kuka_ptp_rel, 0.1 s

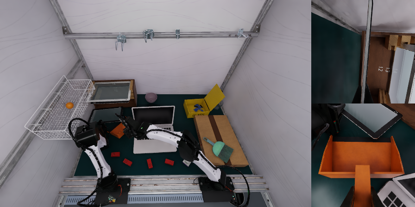R joints 62 139 123 -30 10 10, 317 248 109, 48 52 -71, 76 -65 3, 21. L joints 24 122 33 77 4 -91, 429 485 48, 92 33 -20, 19 6 98, 5. Camera -134 52 890, 66 0 -75, -1 -100 0

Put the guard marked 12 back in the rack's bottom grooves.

R: GRIP(0.0)
L: PTP_REL {A1 -0.01, A2 0.52, A3 -0.30, A4 2.26, A5 0.23, A6 -0.08}
L: GRIP(0.0)
